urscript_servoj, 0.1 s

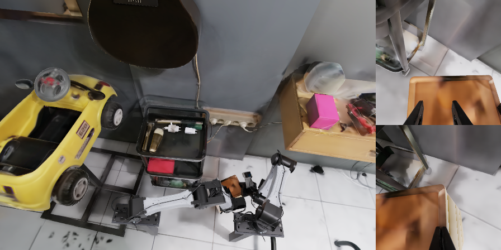R joints -25 183 48 74 -41 -34, 277 -276 -277, 61 44 -66, 42 -89 -20, 4. L joints -77 177 109 -15 -49 -103, 231 -140 -246, 75 10 -66, 37 -88 29, 36. Camera -163 36 992, 56 4 -83, 8 -100 1
servoj([-0.4343, 3.1924, 0.8397, 1.2905, -0.7083, -0.6015]) # right
rq_move(245) # right
servoj([-1.3360, 3.0859, 1.8938, -0.2602, -0.8484, -1.8030]) # left
rq_move(157) # left

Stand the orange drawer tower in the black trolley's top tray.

servoj([-0.4386, 3.2153, 0.8509, 1.4218, -0.6059, -0.6135]) # right
rq_move(255) # right
servoj([-1.3431, 3.1541, 1.9456, -0.2616, -0.8747, -1.8214]) # left
rq_move(158) # left
